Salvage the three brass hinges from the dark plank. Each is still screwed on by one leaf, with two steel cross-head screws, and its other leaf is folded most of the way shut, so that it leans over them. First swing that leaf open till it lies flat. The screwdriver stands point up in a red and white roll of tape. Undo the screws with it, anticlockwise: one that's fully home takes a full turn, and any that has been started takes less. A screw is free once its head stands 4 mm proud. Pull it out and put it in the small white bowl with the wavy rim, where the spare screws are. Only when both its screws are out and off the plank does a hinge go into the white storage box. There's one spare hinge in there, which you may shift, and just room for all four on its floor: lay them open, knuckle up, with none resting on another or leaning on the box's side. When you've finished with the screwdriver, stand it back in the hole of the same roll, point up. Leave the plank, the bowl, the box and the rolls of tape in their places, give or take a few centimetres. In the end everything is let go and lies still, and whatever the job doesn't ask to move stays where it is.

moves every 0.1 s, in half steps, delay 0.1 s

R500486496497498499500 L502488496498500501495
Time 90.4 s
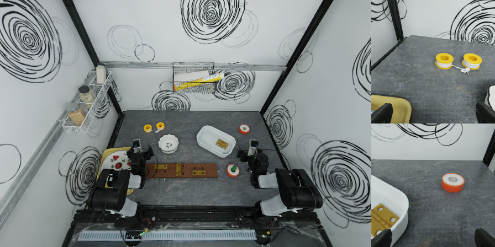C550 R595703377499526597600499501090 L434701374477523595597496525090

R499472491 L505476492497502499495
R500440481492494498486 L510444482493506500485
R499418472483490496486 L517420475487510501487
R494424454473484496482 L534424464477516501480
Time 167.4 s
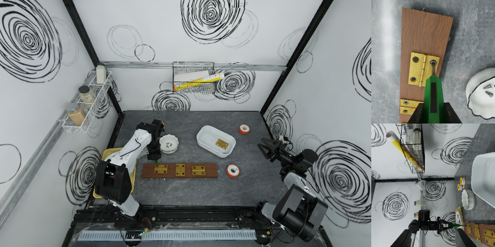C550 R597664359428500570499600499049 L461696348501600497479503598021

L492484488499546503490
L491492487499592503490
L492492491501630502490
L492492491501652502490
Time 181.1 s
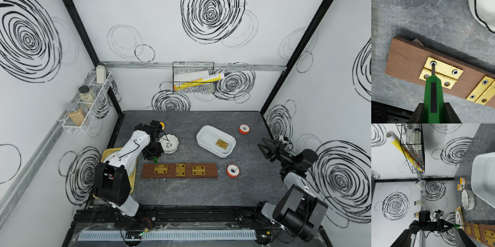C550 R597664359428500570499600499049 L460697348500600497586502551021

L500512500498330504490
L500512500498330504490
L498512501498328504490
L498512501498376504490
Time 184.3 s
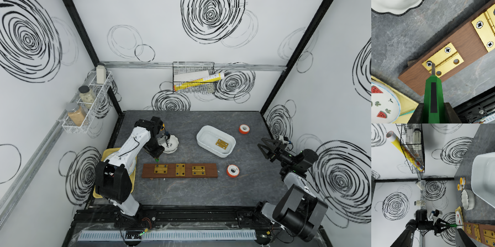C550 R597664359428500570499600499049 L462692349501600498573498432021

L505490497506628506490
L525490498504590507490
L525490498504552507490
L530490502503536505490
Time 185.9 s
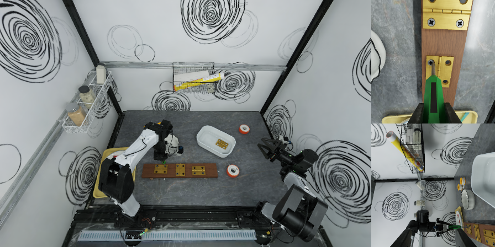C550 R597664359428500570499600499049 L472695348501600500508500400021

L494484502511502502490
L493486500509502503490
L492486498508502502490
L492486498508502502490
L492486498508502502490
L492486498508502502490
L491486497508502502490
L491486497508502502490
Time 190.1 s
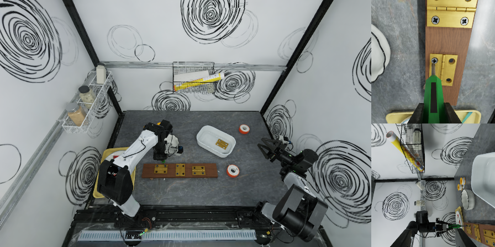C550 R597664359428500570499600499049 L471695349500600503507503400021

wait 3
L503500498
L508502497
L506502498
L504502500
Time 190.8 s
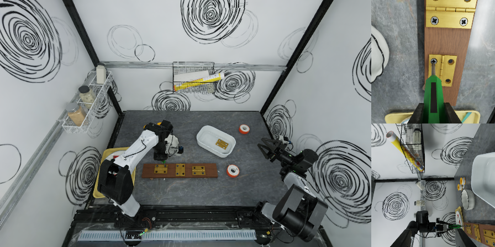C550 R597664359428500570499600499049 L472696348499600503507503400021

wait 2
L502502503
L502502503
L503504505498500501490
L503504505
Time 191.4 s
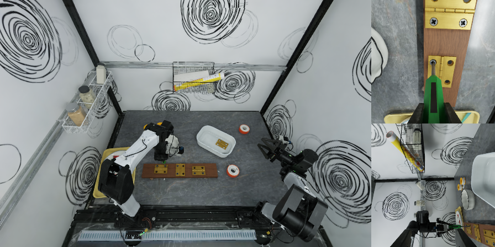C550 R597664359428500570499600499049 L472696348499600502507502400021

L503504505
L502502503498500501490
L502506503496500500490
L502510503494500502490
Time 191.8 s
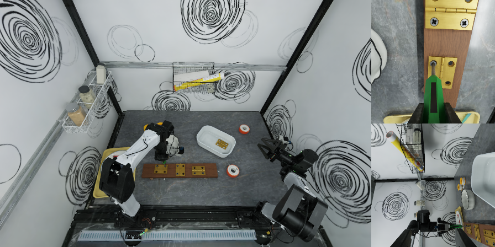C550 R597664359428500570499600499049 L472697349498600501507501400021

L501508502
L501508502
L500508500
L500508500
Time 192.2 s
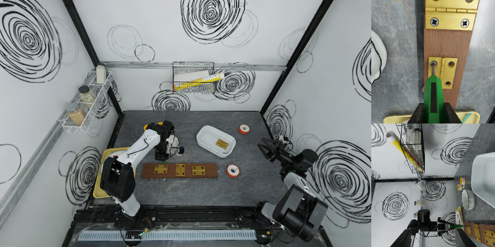C550 R597664359428500570499600499049 L472697349498600500507501400021

L500508500
L500508500
L500508500
L500508500
L500508500
L498508501498500501490
L496510500500500500490
L496510500500454500490
L497510499500410500490
L499510498500374500490
L498510497500354500490
L496510498500344500490
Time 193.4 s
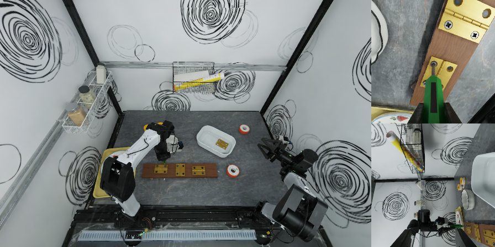C550 R597664359428500570499600499049 L472697349498600500545501411021

L498510497500340500490
L499510498500338500490
L499510498501336502490
L501510497501336502490
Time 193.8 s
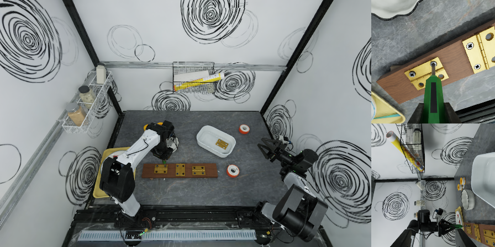C550 R597664359428500570499600499049 L472697349498600498594501466021

L502510499501336502490
L502512499500336500490
L502512499500336500490
L500512500500336500490
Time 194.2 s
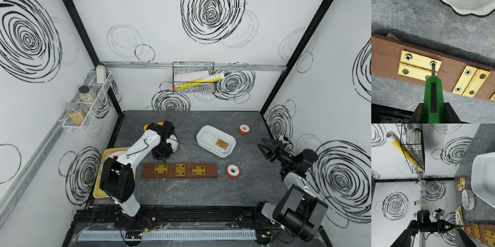C550 R597664359428500570499600499049 L472697348499600497591502542021

L501512502500336500490
L501512502498336501490
L501512502499336503490
L501512502499380503490
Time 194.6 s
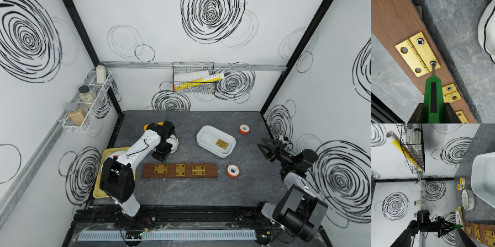C550 R597664359428500570499600499049 L472697347501600498535502594021

L501512502499426503490
L500512500498462501490
L498512501498482501490
L500514500497490502490
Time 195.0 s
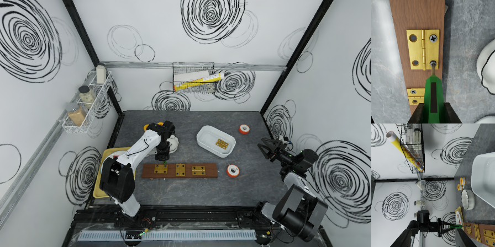C550 R597664359428500570499600499049 L472697347502600498497502600021

L500514500497494502490
L498514501
L498514501
L500514500
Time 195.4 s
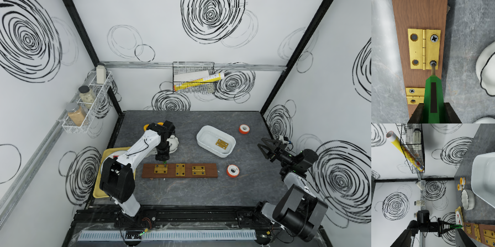C550 R597664359428500570499600499049 L473697347502600498494502600021

L500484500
L500456500
L500458500
L498462497
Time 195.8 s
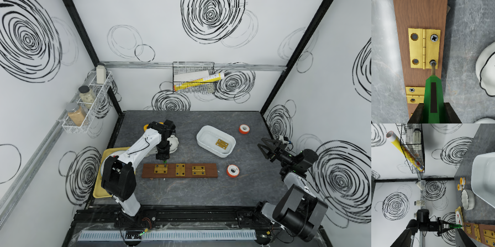C550 R597664359428500570499600499049 L473695348501600497493503600021

L495480489499546503490
L495486489501590502490
L496484493502628499490
L494486494502648499490
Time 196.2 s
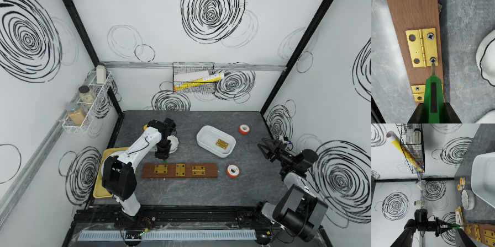C550 R597664359428500570499600499049 L473694348500600496515504599021

L493486493502658499490
L493486493502662499490
L491486494503664498490
L491486494503666498490
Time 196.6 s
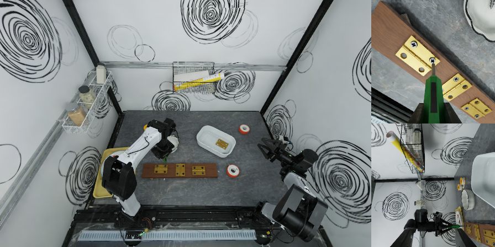C550 R597664359428500570499600499049 L473694348499600496577504564021

L491486494503666498490
L492484495503666498490
L491484497505666497490
L491484497505666497490
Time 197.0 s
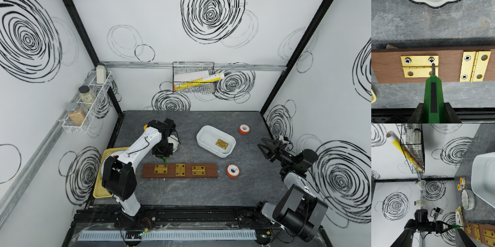C550 R597664359428500570499600499049 L473694348498600496600502490021

L490484499505666497490
L489482502505666497490
L489482502505666497490
L491482504507664496490
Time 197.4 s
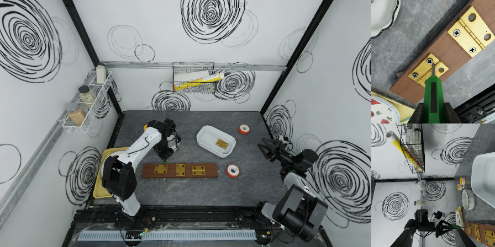C550 R597664359428500570499600499049 L473694348497600496563499422021

L492482505507664496490
L493482507507664496490
L494482509507664496490
L494482509506666494490
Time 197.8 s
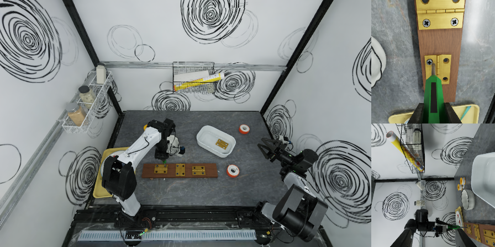C550 R597664359428500570499600499049 L473694348497600497490497401021

L514482510507626496490
L532482513507586496490
L556482514507556496490
L570484512505540497490
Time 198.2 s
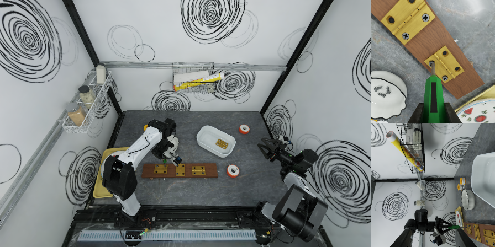C550 R597664359428500570499600499049 L475693348498600499437498422021

L568486509503530498490
L552486507503522498490
L539484506503516498490
L531484504502514496490
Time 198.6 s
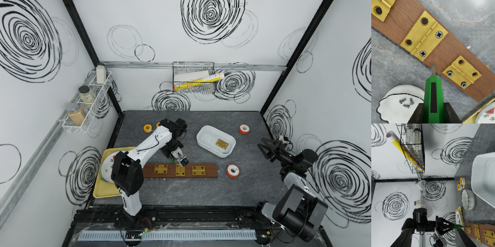C550 R597664359428500570499600499049 L486694349499600500426499433021

L527482504502512496490
L524484504501510497490
L518486503501508497490
L512492500504506495490
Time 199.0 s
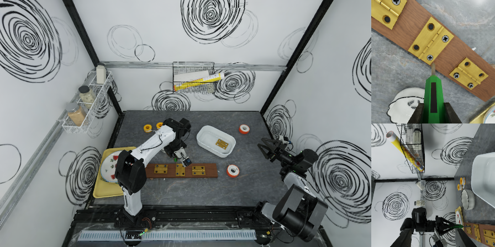C550 R597664359428500570499600499049 L490694350499600500423499436021

L504496495506504494490
L501502494509504492490
L501498494511504491490
L504484500514504489490
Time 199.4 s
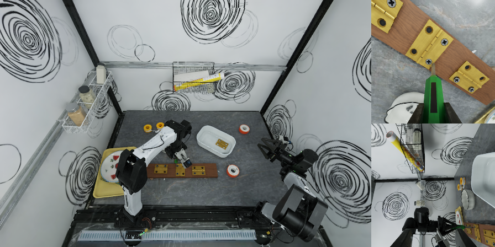C550 R597664359428500570499600499049 L490697349498600498422497437021

L507478503512504490490
L508478505511504491490
L507478503509504492490
L506478501509504492490
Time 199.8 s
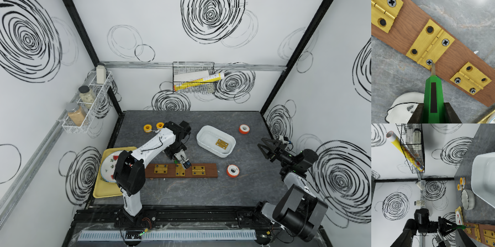C550 R597664359428500570499600499049 L490697349499600501422500437021

L506478501507504493490
L504478500507504493490
L504478500507504493490
L506478501507504493490
L504478500507504493490
L506478501507504493490
L506478501507504493490
L504478500507504493490
L504478500507504493490
L506478501507504493490
L504478500507504493490
L504478500507504493490
L504478500507504493490
L506478501507504493490
L506478501507504493490
L504480500507502493490
L504482500506502494490
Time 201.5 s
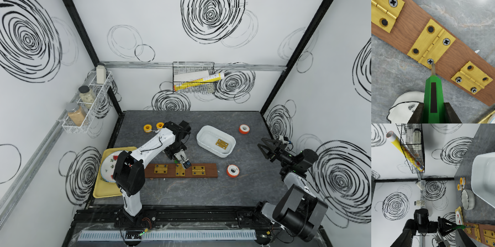C550 R597664359428500570499600499049 L490697349500600502422501438021

L504482500506502494490
L504482500506502494490
L504482500506502494490
L507488500504502495490
L509494499502504496490
L510498501501504497490
L510498501
L508498502
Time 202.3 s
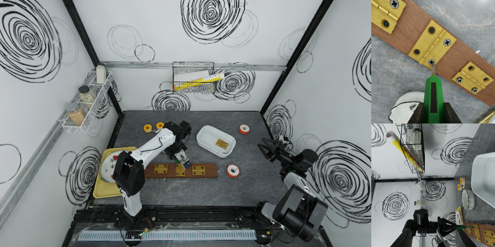C550 R597664359428500570499600499049 L490696349500600502421501438021

L507498503
L507498503
L507498503
L507498503
L506498501
L506498501
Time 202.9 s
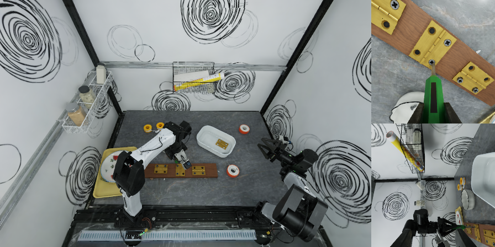C550 R597664359428500570499600499049 L491696349500600502421502439021

L504498502
L504498502
L504498502
L504498502
L504498502
L503498501
L503498501
L503498501
hold
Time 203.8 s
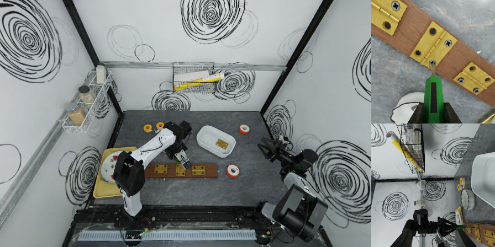C550 R597664359428500570499600499049 L491696349501600502421502439021

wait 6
L499500503
L499502503
L499504503
L499506503499498503490
L499508503
L498508501498500504490
L498506501
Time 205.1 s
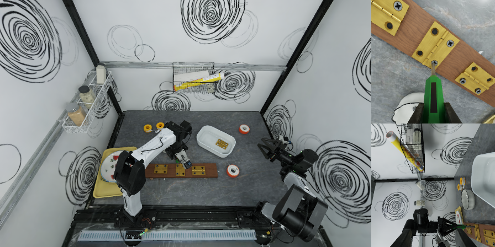C550 R597664359428500570499600499049 L492697349501600502421502439021

L497506502
L496510500498498504490
L496516500494498506490
L496516500494498506490
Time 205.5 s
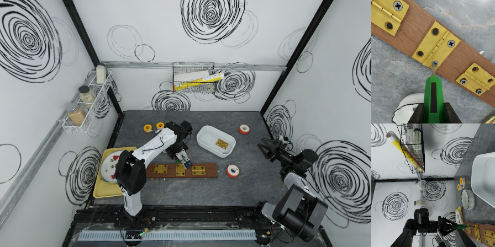C550 R597664359428500570499600499049 L492697350501600502421502439021

L494516499496500505490
L494516499
L494516499
L494516499
L494516499
L494516499
L494516499
L494516499
L494494499
L496474498
L496474498
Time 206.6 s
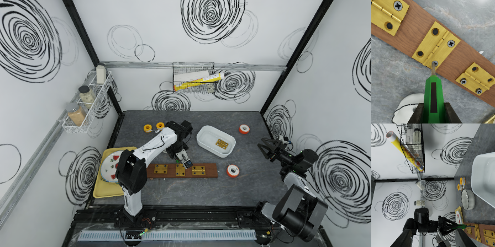C550 R597664359428500570499600499049 L492697350500600501421501439021

L493474497
L486478490505498497490
L485480488510498494490
L485480488510498494490
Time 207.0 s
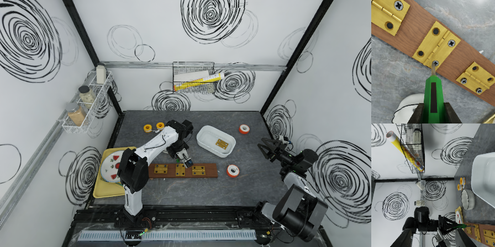C550 R597664359428500570499600499049 L492697350500600500421500439021

L487480491508498495490
L491480494505498497490
L491480494
L491480494
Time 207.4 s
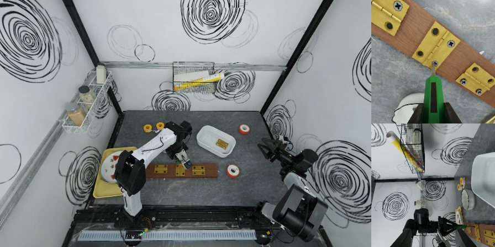C550 R597664359428500570499600499049 L492697350501600502421502439021

L491480494
L491480494
L491480494
L492480495
L493480497
L496484498
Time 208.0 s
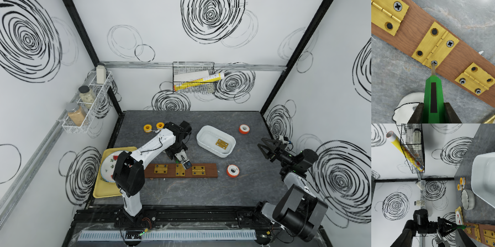C550 R597664359428500570499600499049 L491696349502600503421504439021

L496490498
L496490498
L496490498
L496490498
L496490498
L496490498
L496490498
L497490499
L498492501
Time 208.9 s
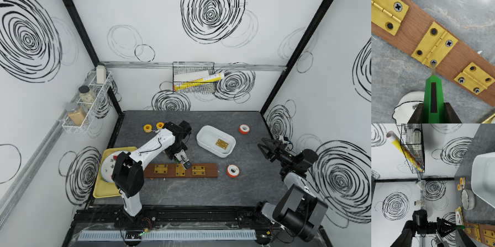C550 R597664359428500570499600499049 L491695349502600503421504439021

L499494503
L500496504
L500496504
L500496504
L500496504
L500502507500496500490
L501508509498490501490
L501508509498490501490
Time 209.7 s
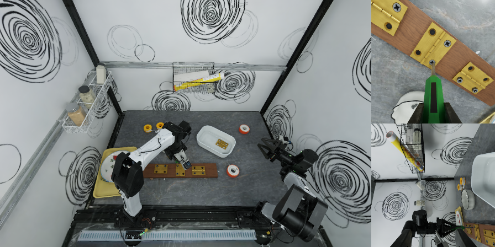C550 R597664359428500570499600499049 L491695348502600503421503438021

L503508508498492501490
L503508508
L503508508
L504508507
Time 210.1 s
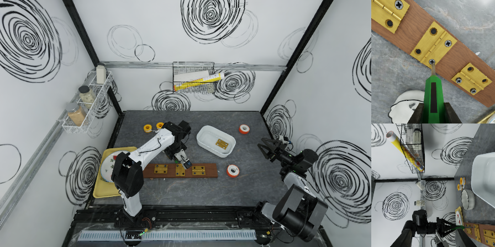C550 R597664359428500570499600499049 L491695348502600503424503436021

L504508507
L504508507
L504508507
L504508507
L503508505
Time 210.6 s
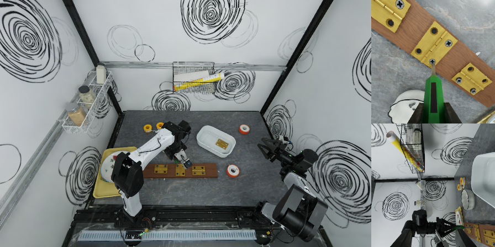C550 R597664359428500570499600499049 L491695349502600503424504435021

L502510503
L501510502
L501506502
L501506502
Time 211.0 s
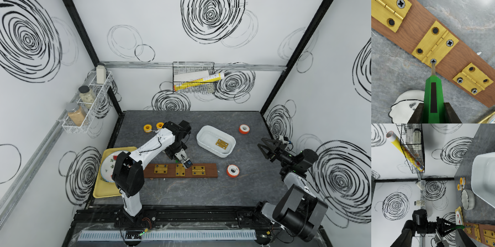C550 R597664359428500570499600499049 L491695349502600503424503435021

L501506502
L501506502
L501506502
L501506502
L500506500
L500508500
L500506500
L500506500
L500506500
L500506500
L500506500
L500504500
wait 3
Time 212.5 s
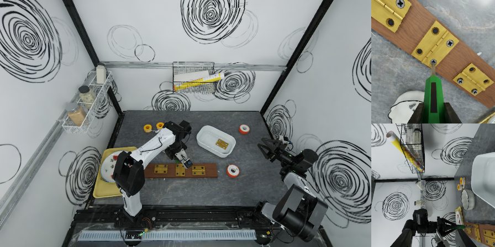C550 R597664359428500570499600499049 L491696349501600502424503435021

hold
L499504498
L498506497498502501490
L499508498
L499510498
L499512498497502502490
L500512500
L500512500
L499510498497502502490
L499512498497502502490
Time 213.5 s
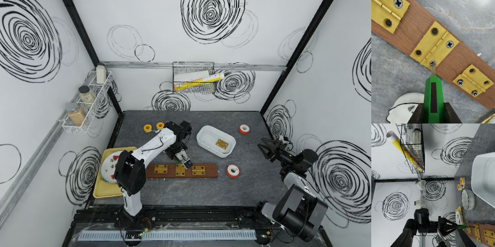C550 R597664359428500570499600499049 L491697349500600501424501435021

L500518500496502505490
L499518498496502505490
L499514498
L498510497
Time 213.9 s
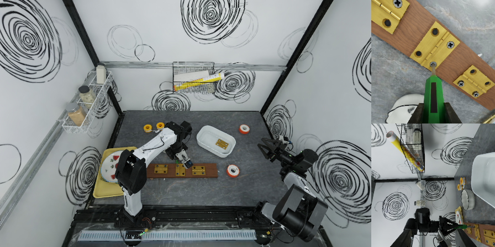C550 R597664359428500570499600499049 L491698349500600500424500435021

L498510497
L498512497
L498512497
L498512497
L498510497
L498512497
L498510497
L496510498
L496510498
L496510498
L498510497
L498510497
L498510497
L496510498
L496510498
L497510499498500501490
L497510499500498500490
L497510499500454500490
L496510498500410500490
L498510497500374500490
L497510495500356500490
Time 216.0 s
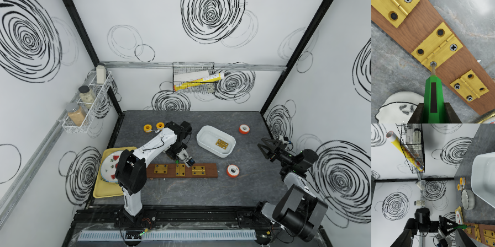C550 R597664359428500570499600499049 L491698350500600500440500420021

L497510495500346500490
L497510495500342500490
L497510495500340500490
L500510496500338500490
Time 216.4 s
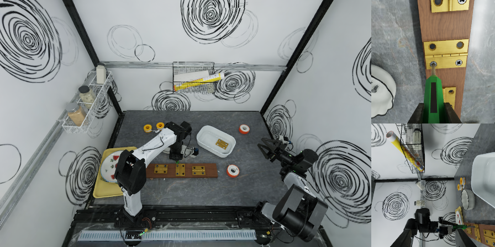C550 R597664359428500570499600499049 L491698350498600500507500400021

L500510496500336500490
L500512496501336502490
L500512496501336502490
L500512496501336502490
